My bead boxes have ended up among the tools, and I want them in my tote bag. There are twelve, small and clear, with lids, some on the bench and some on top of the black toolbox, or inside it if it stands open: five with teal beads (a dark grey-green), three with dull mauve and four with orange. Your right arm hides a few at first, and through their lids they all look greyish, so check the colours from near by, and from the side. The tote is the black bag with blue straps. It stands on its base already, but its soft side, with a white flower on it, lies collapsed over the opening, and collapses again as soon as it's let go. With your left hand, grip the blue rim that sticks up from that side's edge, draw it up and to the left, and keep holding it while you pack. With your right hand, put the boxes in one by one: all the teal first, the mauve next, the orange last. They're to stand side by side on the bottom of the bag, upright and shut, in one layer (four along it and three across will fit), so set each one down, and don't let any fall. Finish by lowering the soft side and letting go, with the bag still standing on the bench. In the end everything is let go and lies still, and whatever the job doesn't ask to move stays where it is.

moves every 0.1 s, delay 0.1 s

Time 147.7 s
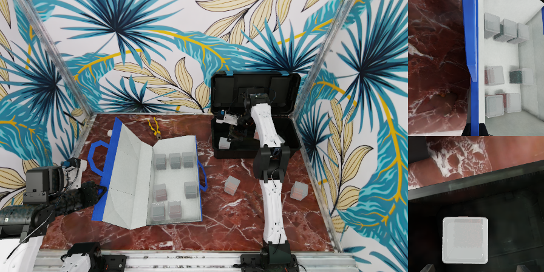C551 R529695405455589508521502598067 L420662323534573560588453507005

R498501494496500502500
R498500494496500502500
R498500495496500502500
R498500495497500502500
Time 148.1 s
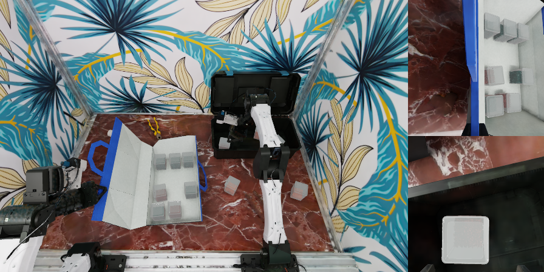C551 R529695405455589508522503598067 L420662323534573560588453507005

R498501494496500502500
R498501493496500502500
R498498496
R499499498
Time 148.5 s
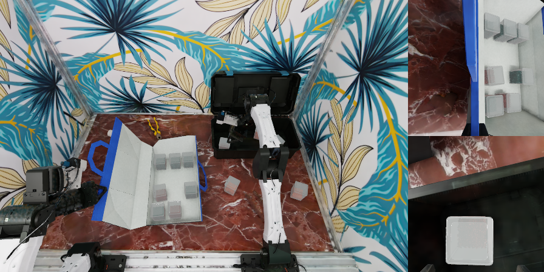C551 R529696403454589505521506598067 L420662323534573560588453507005

hold
hold
hold
R499505499498500500500
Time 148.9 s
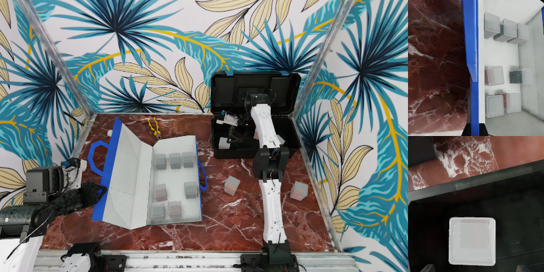C551 R528695403453588504521506597067 L420662323534573560588453507005

R499508496497500499500
R497515496495500499500
R495520496493500498500
R492521502496500498500
R491524505497500498500
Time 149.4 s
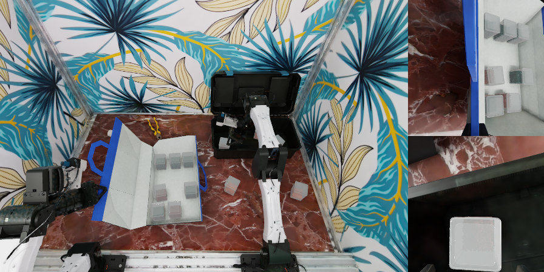C551 R528699403453588501521510597067 L420662323534573560588453507005

R491523500496500498500
R490517498497500498500
R491512497
R492510497
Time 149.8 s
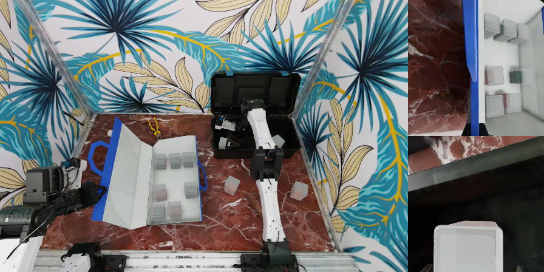C551 R527708402453588496522516596067 L420662323534573560588453507005

R493498500502500498500
R493490499502500498500
R493490499
R495491499
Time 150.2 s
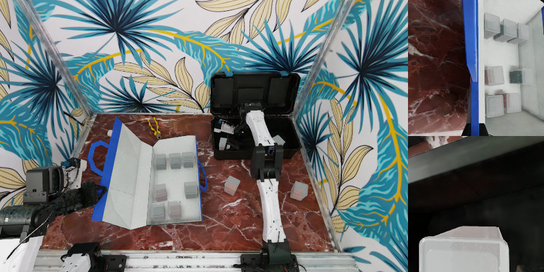C551 R527711402453588495522517596067 L420662323534573560588453507005

R496492499
R496491499502499498500
R496491499502499498473
R497492499502499498473
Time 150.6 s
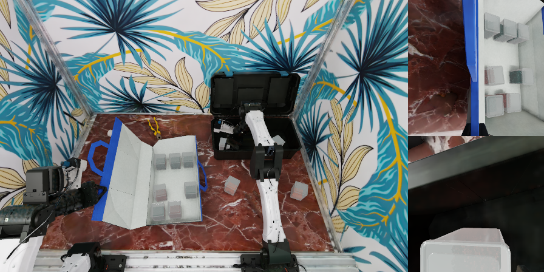C551 R526711402453588494522518596061 L420662323534573560588453507005

R498492500502500498486
R500495499501500498491
R501495500501500499491
R501495501501500500491
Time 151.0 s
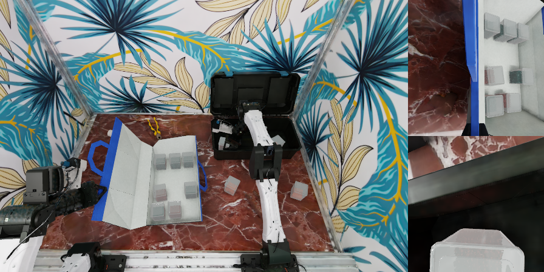C551 R525711401455589495522517596050 L420662323534573560588453507005

R502486501503500501490
R502476502505500501490
R504454502510499502490
R506437502515499503490
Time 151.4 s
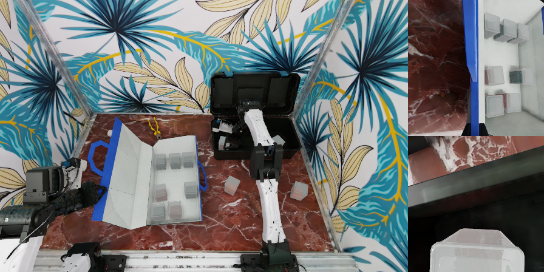C551 R525707401455589497522515596050 L420662323534573560588453507005

R504426499518497504490
R501423496520495505490
R492431490519494505490
R483441481515492505490
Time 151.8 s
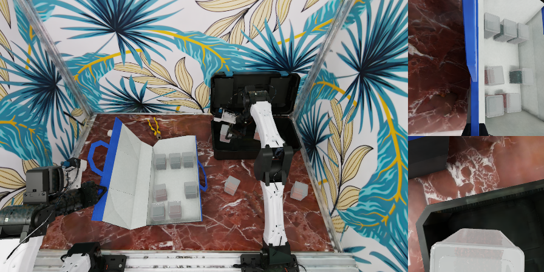C551 R526684399454588511520498598050 L420662323534573560588453507005

R475460476509492504490
R466472477506492503490
R463484476503493503490
R473492486502495503490
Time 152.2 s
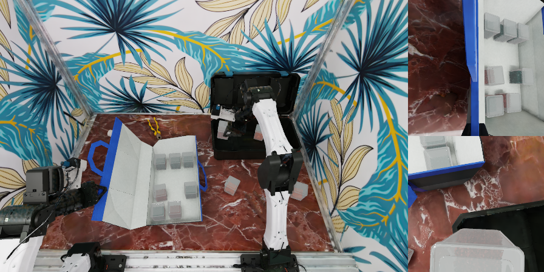C551 R519669390452587515513490599050 L420662323534573560588453507005

R477496487500498502490
R476497486499498501490
R471498479498498500490
R474498484
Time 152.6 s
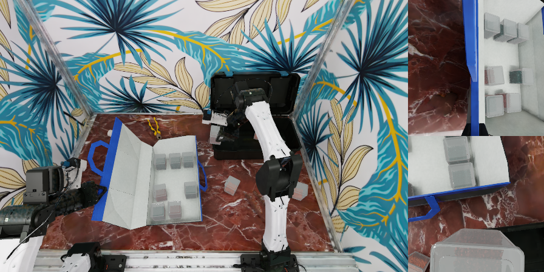C551 R511668382452587510509493599050 L420662323534573560588453507005

R474498483499499500490
R475498484498500500490
R472500480497499499490
R476501484
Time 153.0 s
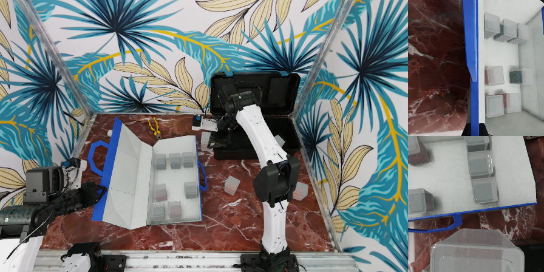C551 R503667373453588505505497600050 L420662323534573560588453507005

R476501482497499500490
R476501481496500499490
R472501476495499499490
R476501480496499499490
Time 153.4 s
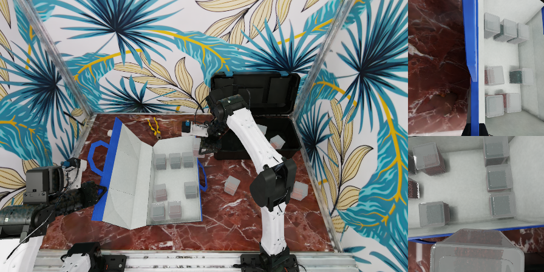C551 R494667365454589500502501600050 L420662323534573560588453507005

R476503479496499499490
R477504479496500499490
R472506474495499499490
R476504480496499500490
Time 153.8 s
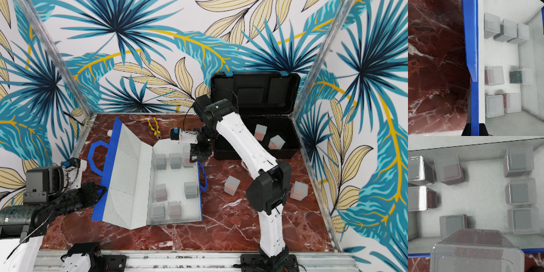C551 R486667357456590494499506600050 L420662323534573560588453507005

R476509482496499500490
R476514483496500500490
R474518481496499499490
R474514485
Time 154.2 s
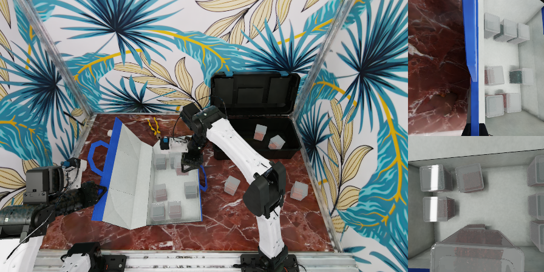C551 R480671348459590487496513599050 L420662323534573560588453507005

R479515494500499502490
R486519502
R489520504501500503490
R488516504502500503490
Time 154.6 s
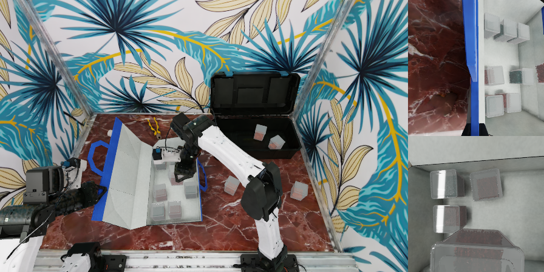C551 R476677342462591482495517598050 L420662323534573560588453507005

R487510505503499504490
R487508505503499504490
R489507505502499504490
R490507504502499504490
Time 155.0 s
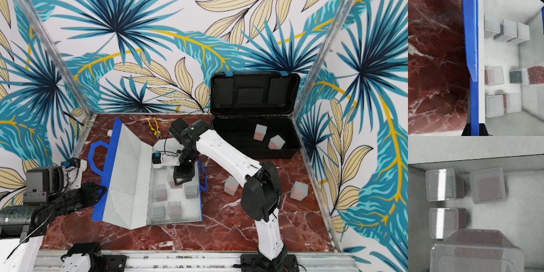C551 R474681341462591482494517598050 L420662323534573560588453507005

R490508503502499503490
R490509502502499503490
R490505503502499504490
R491502505502500504490
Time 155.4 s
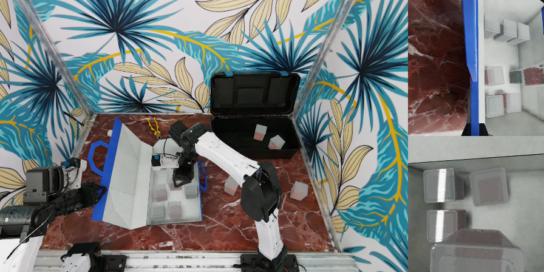C551 R473684341462591481493517598050 L420662323534573560588453507005

R492499506502500504490
R493498505502500504490
R493499505502500503490
R493499505502500503490
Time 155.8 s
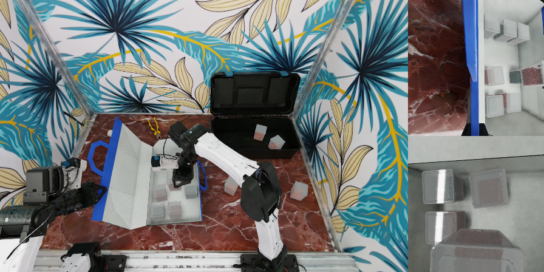C551 R473684341462591482493517598050 L420662323534573560588453507005

R494499504
R496500503
R497500501
R498500500
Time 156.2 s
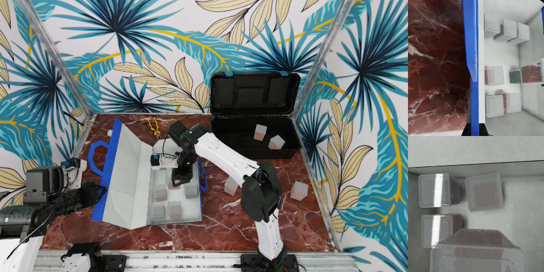C551 R472684342460590484493515599050 L420662323534573560588453507005

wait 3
R497505502500500501490
R495509504501500503490
R496519504
R498527504
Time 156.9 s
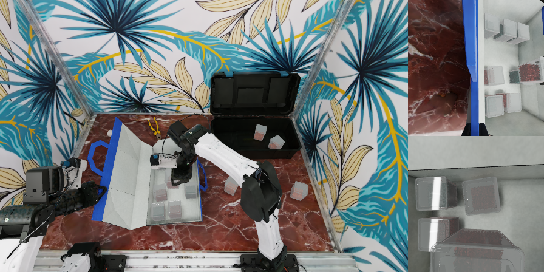C551 R471685343458590484493514599050 L420662323534573560588453507005

R500530504
R499530505
R499531505
R499531506502500502490
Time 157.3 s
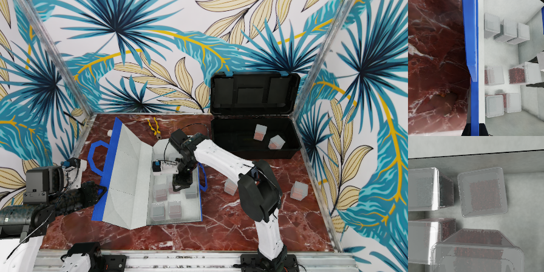C551 R471695342459590483493515599050 L420662323534573560588453507005

R499529506501500501490
R500527506
R501526505
R503527503
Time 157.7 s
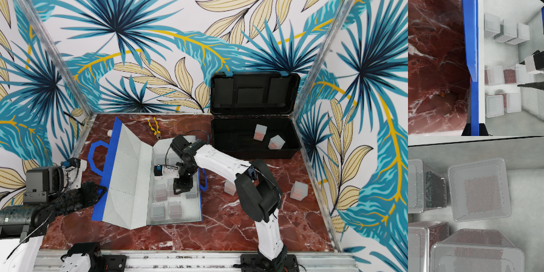C551 R471702342458589485493514599050 L420662323534573560588453507005

R503524502498500498490
R503521502
R503518502
R504516502
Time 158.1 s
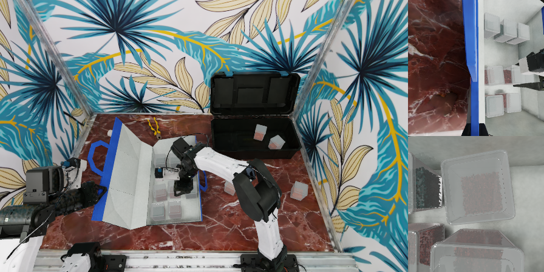C551 R471705342458589485493513599050 L420662323534573560588453507005

R505515501498500498509
R505515501498500498500
R505515500497500497500
R504513500498499498500
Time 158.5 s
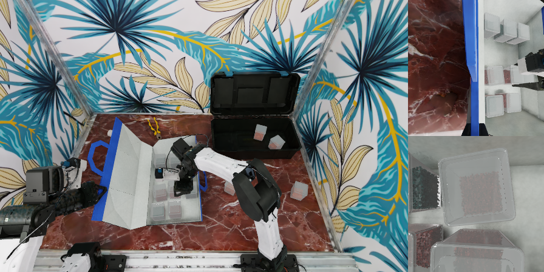C551 R471706342458589485493514599050 L420662323534573560588453507005

R503508501
R502502501500500500514
R501500501500500500514
R501500500500500500508
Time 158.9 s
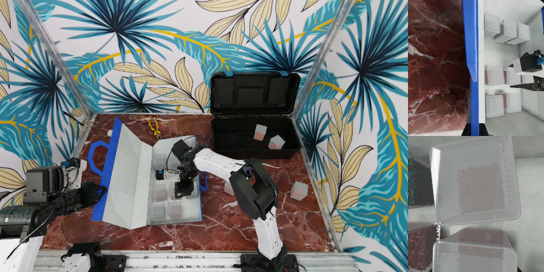C551 R472709342459590483492515599059 L420662323534573560588453507005

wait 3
R502490500
R503480501
R509462506500507499500
R513445514502513500500
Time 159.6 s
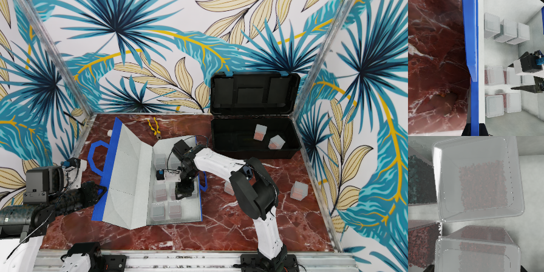C551 R472708341460590482493517598063 L420662323534573560588453507005

R518436519504521501500
R522435522505526500500
R525440522504529499500
R525446523503530498500
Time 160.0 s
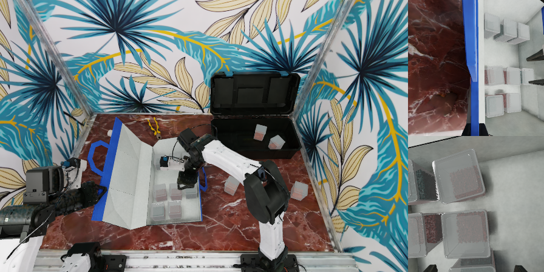C551 R477693347456589491509514599063 L420662323534573560588453507005

R528454525503531497513
R531457526504532497513
R535464529505532498507
R538469531506532498500
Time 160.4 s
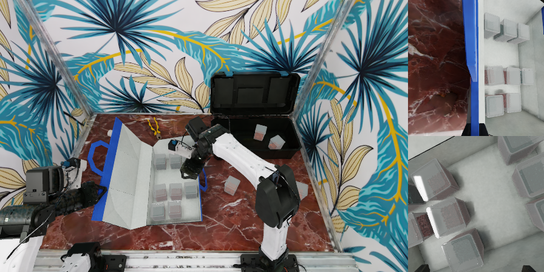C551 R484683354457590504536513592076 L420662323534573560588453507005

R530476525506524499500
R530485525506522499500
R531492526507520499500
R533496529508521499500
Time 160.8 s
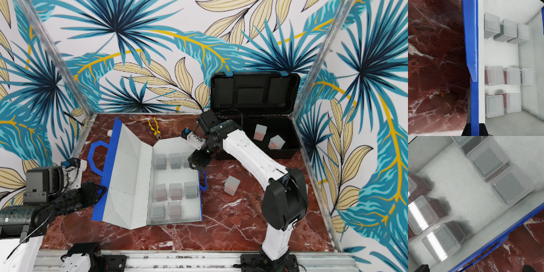C551 R494679361460591515556511582076 L420662323534573560588453507005

R536498532509521499500
R535497534510521500500
R536497536510521500500
R526493529510516500500
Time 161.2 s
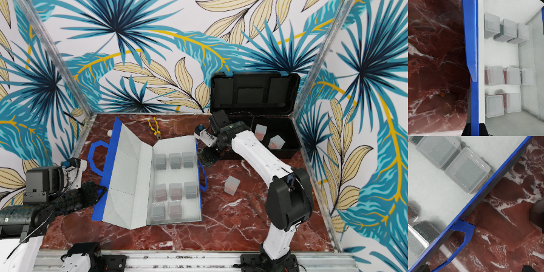C551 R505684368466591523571508570076 L420662323534573560588453507005

R526492529510516500500
R528494530510516500500
R534496533510518500500
R530494529509516499500
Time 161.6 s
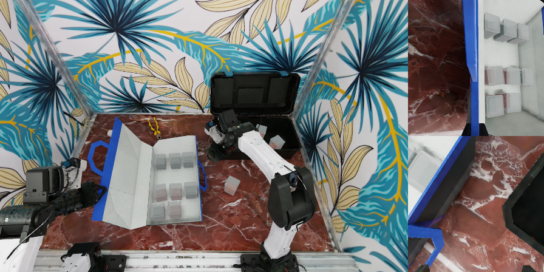C551 R512686374469590530579506561076 L420662323534573560588453507005

R530494530509516499500
R530495531509516499500
R536499533508518499500
R532501529507516498500
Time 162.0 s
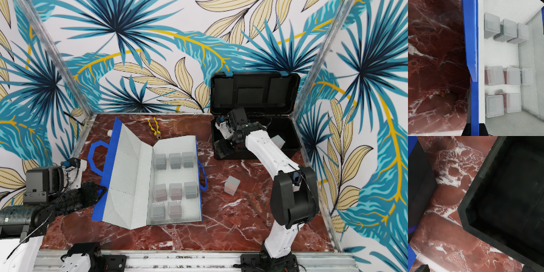C551 R522686382474588539587504548076 L420662323534573560588453507005

R532503530506517498500
R532504530505518498500
R537504534505520498500
R530500529506516498500
